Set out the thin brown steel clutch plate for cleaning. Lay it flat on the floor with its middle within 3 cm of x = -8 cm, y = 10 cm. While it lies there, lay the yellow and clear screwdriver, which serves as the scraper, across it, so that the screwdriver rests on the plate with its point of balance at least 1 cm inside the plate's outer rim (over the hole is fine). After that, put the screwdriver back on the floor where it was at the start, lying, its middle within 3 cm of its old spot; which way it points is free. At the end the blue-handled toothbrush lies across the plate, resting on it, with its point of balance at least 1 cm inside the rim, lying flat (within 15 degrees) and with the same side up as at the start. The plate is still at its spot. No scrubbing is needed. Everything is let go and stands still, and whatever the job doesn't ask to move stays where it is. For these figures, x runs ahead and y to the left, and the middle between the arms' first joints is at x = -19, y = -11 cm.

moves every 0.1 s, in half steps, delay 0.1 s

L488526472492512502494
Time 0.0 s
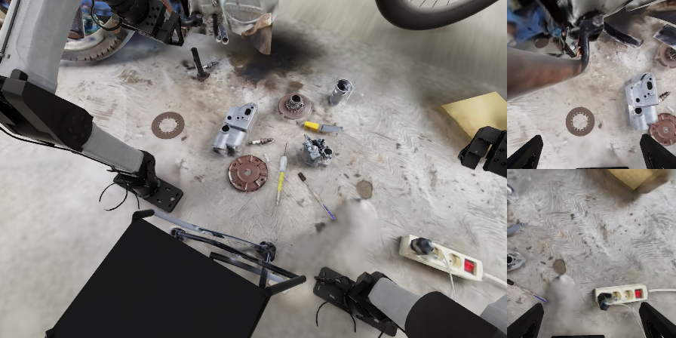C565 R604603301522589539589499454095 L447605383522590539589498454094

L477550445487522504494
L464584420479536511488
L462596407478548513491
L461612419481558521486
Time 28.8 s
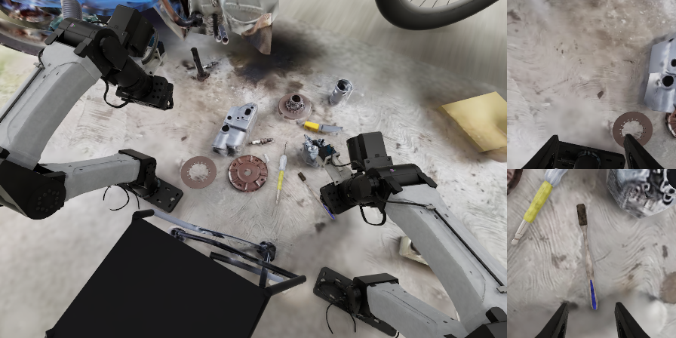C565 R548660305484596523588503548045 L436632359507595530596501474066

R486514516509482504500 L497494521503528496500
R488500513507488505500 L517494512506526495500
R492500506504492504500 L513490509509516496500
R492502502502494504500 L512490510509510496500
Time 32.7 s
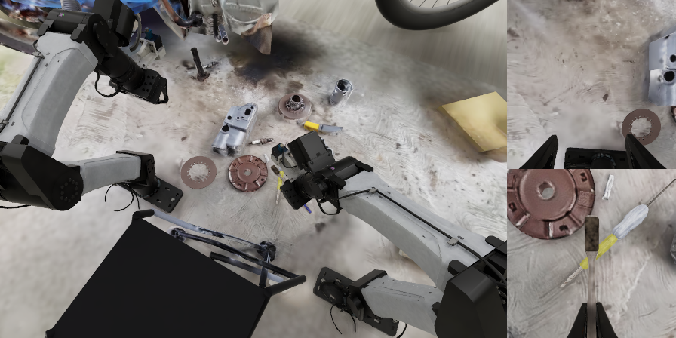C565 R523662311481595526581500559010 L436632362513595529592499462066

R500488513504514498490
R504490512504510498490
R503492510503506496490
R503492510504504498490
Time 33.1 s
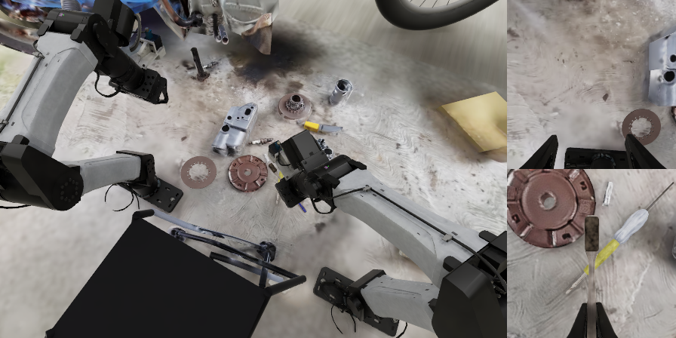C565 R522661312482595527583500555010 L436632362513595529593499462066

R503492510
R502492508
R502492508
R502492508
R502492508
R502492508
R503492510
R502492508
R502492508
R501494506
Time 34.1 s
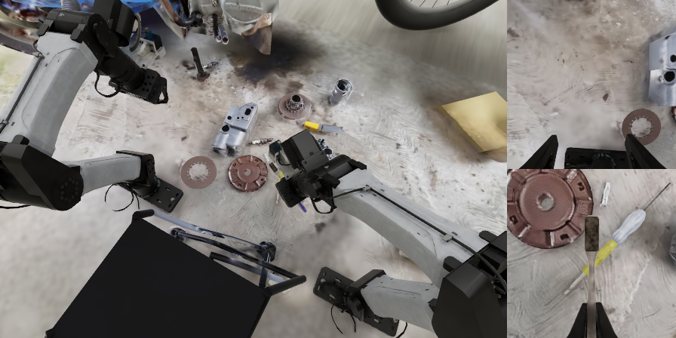C565 R522661312483594528584499555010 L436632362513595529593499462066

R501494506
R498494505
R498494505
R499494507
R499494507
R499494507
R498494505
R501494506
R500494504
R499496503
R499496503
R499496503
R501496502
R501496502
R501496502
R501496502
R499496503
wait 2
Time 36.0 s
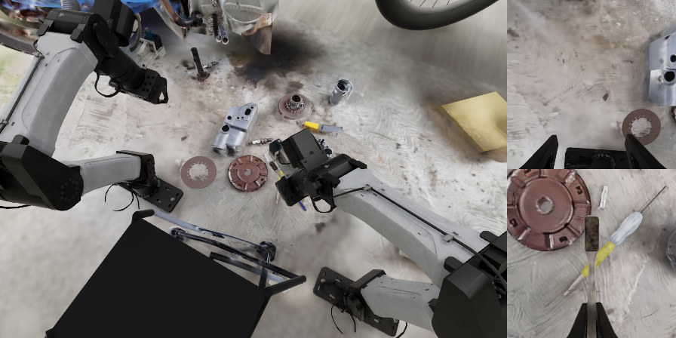C565 R522660313483594529584499554010 L436632362513595529593499462066

hold
hold
R470506493493496499490
R439510486488490499490
R401512494490486498490
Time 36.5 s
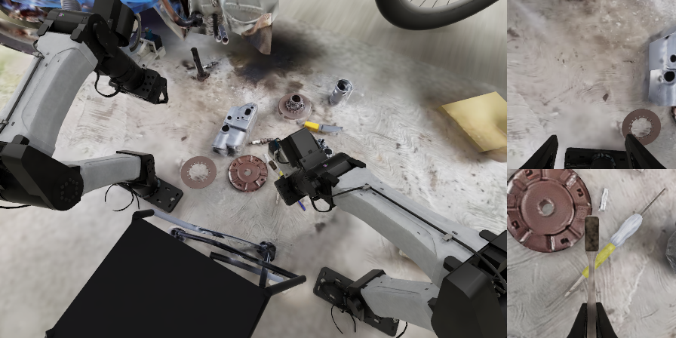C565 R520660313483594528584499555010 L436632362513595529593499462066

R382512501492484497490
R370508513496484497490
R367506520499484498490
R363508522497480499490
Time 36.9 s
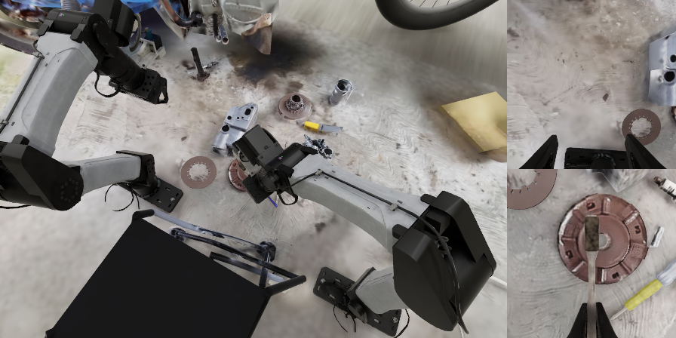C565 R496661315480595523576500565010 L436632362513595529593499462066

R362514520494474501490
R368520526493472499490
R374524530491472500490
R393538527492472497490
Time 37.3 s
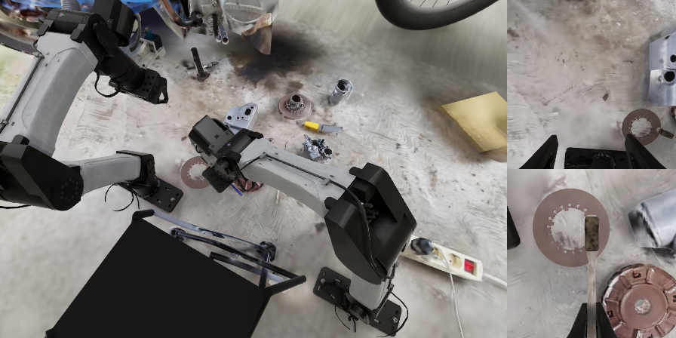C565 R475661321476595522569501573010 L436632362513595529593499462066

R408550522492474497490
R443564506491480496490
R465568497492486497490
R489560487494492496490
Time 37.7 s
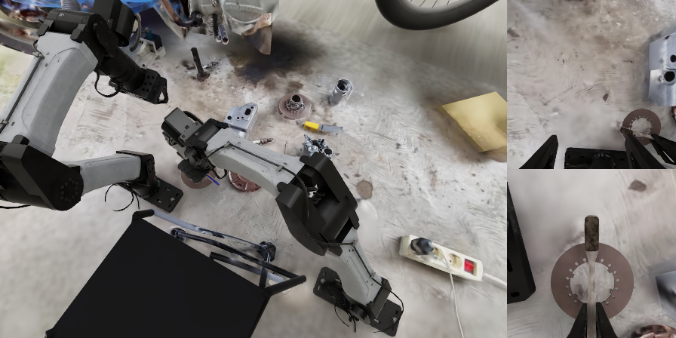C565 R460667327474595519562501578010 L436632362513595529593499462066

R495548489495494498490
R493540490496494500490
R496546488496494500490
R500546487495494498518
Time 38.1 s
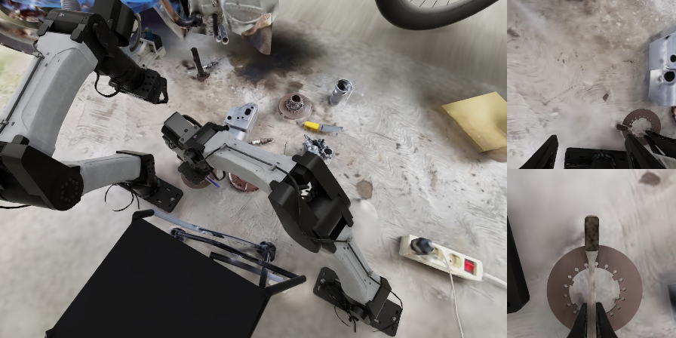C565 R459670327474595518561501579010 L436632362513595529593499462066

R502542486495494498518
R500534487495494498515
R498532487495494498500
R500532487495494498500
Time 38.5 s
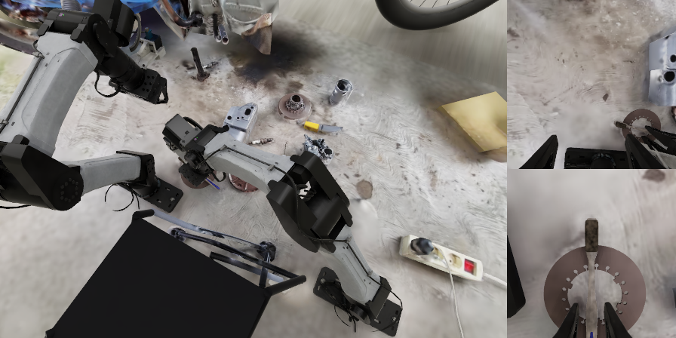C565 R459672327474595519561501579027 L436632362513595529593499462066

R500532487495494498500
R498492487496494500500
R499454489498494501500
R514418488496494502520
R529386490497496504520
R569386472496496502529
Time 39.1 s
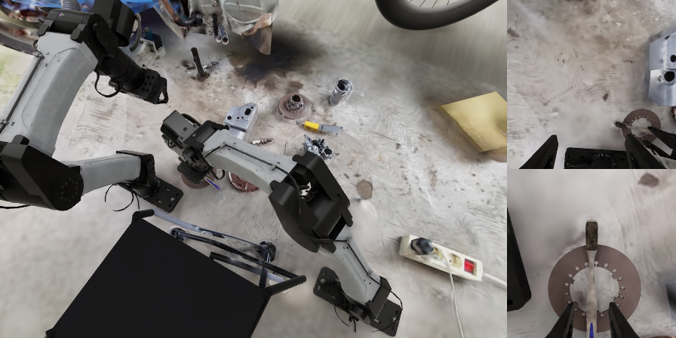C565 R460668327475595518561501579040 L436632362513595529593499462066

R599394457496496500519
R611420453496496500521
R602448453495494498511
R562478467493494499506
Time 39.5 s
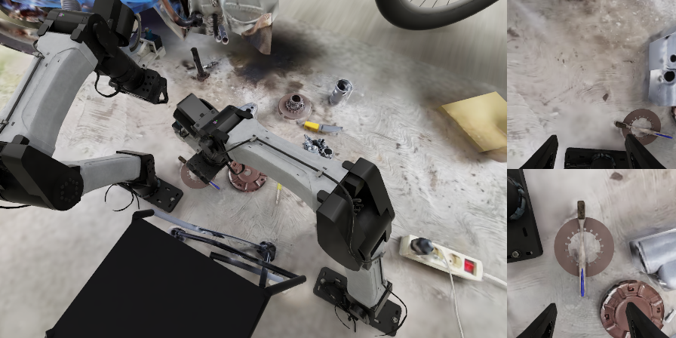C565 R473651323474595519562501579072 L436632362513595529593499462066

R530498476493492499500
R510506484494494501500
R508508485494494501500
R508506485496494500500
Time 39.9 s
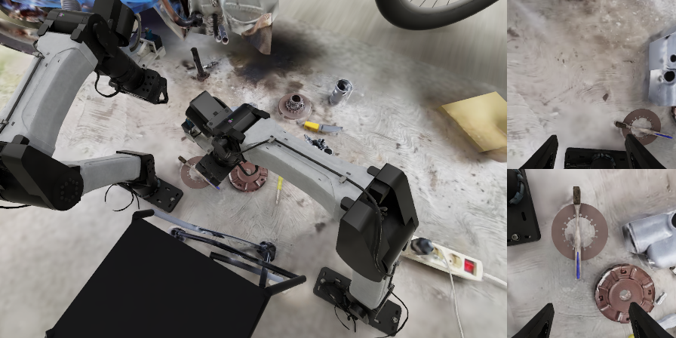C565 R477648321475595518561501579074 L436632362513595528593499462066

R506504486496494500500
R507504487496496500500
R507504487496496500500
R507504487496496500500
R507504487496496500500
R507504487496496500500
R507504487496496500500
R505502488496496500500
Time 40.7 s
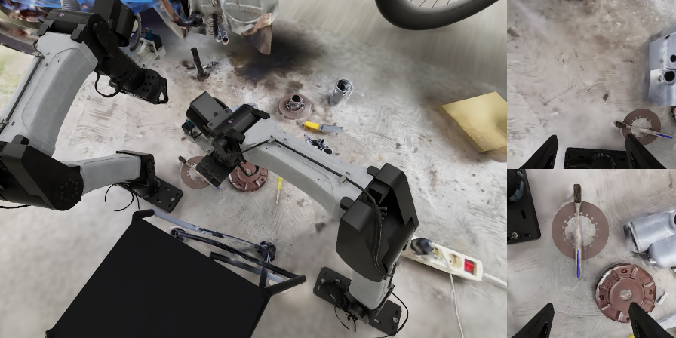C565 R478649321475595517561502579074 L436632362513595528593499462066

R504498491
R501494497
R502494499
R502494499
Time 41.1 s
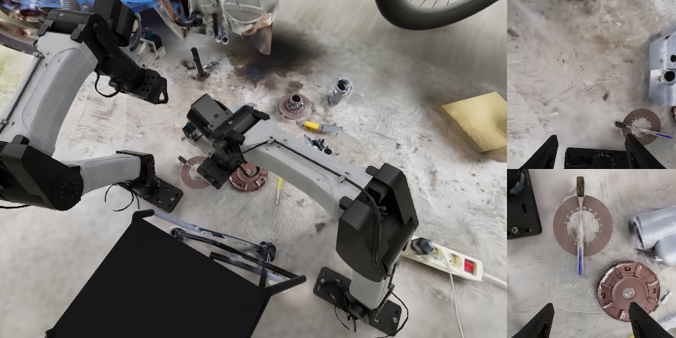C565 R478650319475596515560503580074 L436632362513595528593499462066

R502494499
R502494499
R502494499
R502494499
R501494502
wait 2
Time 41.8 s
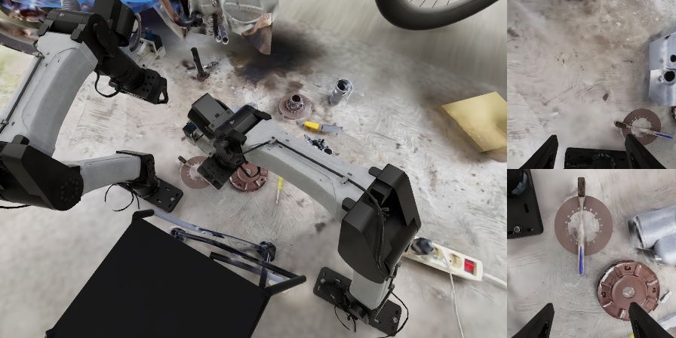C565 R478649319475596515560503580074 L436632362513595528593499462066

hold
hold
hold
hold
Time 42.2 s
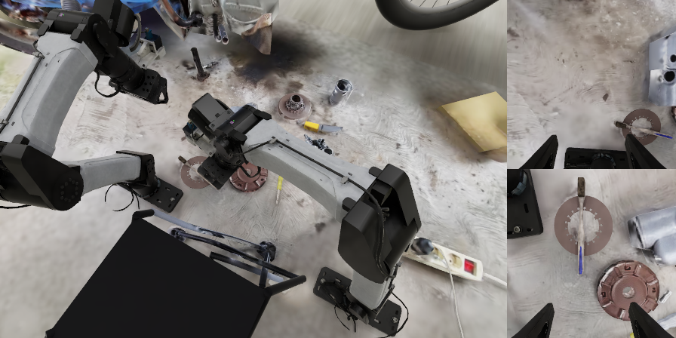C565 R478649319475596515560503580074 L436632362513595528593499462066

hold
hold
hold
hold
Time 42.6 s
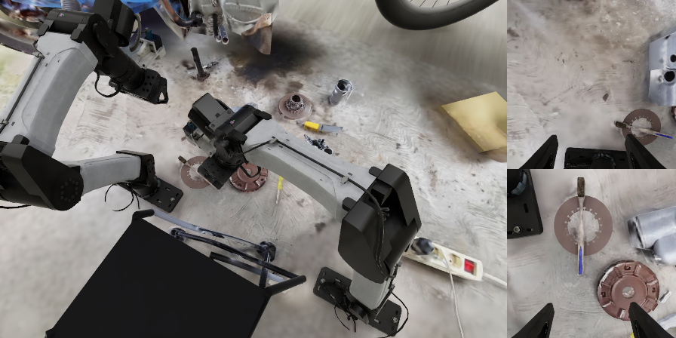C565 R478649319475596515560503580074 L436632362513595528593499462066

hold
hold
hold
hold
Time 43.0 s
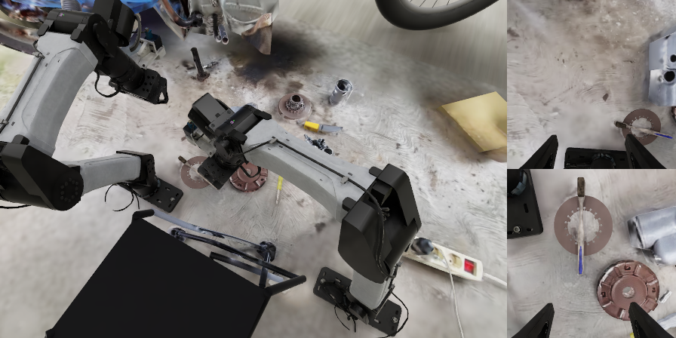C565 R478649319475596515560503580074 L436632362513595528593499462066

done
